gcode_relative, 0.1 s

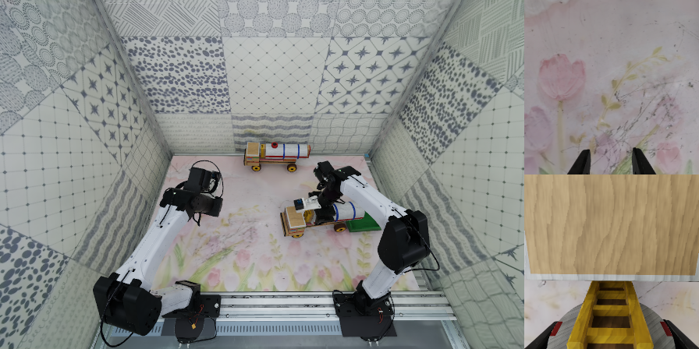R 298 -157 131, -4 23 -97, 99 14 0, 76. L 297 230 204, 45 -14 -88, -28 -96 1, 33. Camera -112 59 894, 63 -1 -78, -1 -100 0

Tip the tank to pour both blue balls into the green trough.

T1 G91 G1 X-0.1 Y0.8 Z-2.6 A-0.9 B-0.1 C0.0 S35.0
T2 G91 G1 X0.0 Y0.0 Z0.0 A0.0 B0.0 C0.0 S33.8
